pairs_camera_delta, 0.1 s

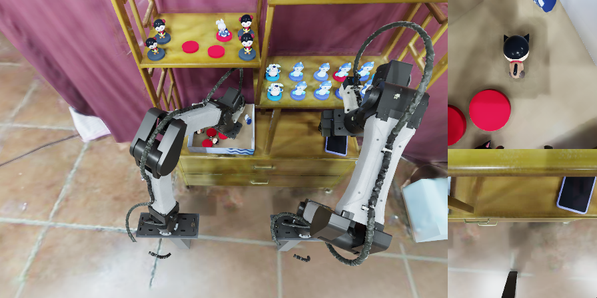R 315 -58 643, 3 7 100, 100 1 -3, 93. L 25 -72 935, 18 17 97, 84 49 -24, 26. Camera 839, -2 -52 -85

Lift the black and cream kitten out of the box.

L: position x=+11 y=-19 z=+13 rotation rx=+2.2 ry=+1.0 rz=-0.7 grip=-1
